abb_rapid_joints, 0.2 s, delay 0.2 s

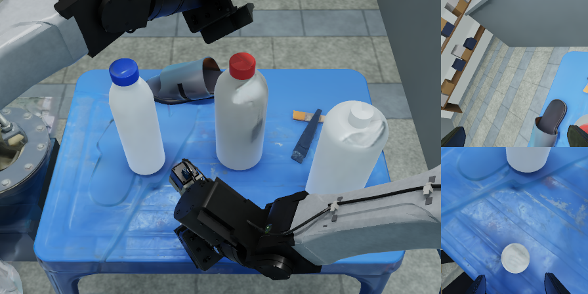R joints 69 99 49 -1 19 22, 196 52 61, 51 44 -74, 65 -76 -1, 54. L joints -40 95 100 -29 -6 43, 397 0 374, 76 -50 -41, -63 -41 -66, 91. Camera -123 4 722, 58 2 -81, 1 -100 -1
T_ROB_R: MoveAbsJ [69.0,99.1,48.7,-1.2,18.7,22.3], vmax, fine, tool0;
T_ROB_R: g_MoveTo 53.7;
T_ROB_L: MoveAbsJ [-40.3,95.2,99.6,-28.8,-6.0,43.4], vmax, fine, tool0;
T_ROB_L: g_MoveTo 91.0;

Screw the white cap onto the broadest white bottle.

T_ROB_R: MoveAbsJ [68.2,104.5,49.1,3.9,18.1,21.4], vmax, fine, tool0;
T_ROB_L: MoveAbsJ [-40.3,95.2,99.5,-28.8,-6.0,43.4], vmax, fine, tool0;
T_ROB_L: g_MoveTo 92.2;
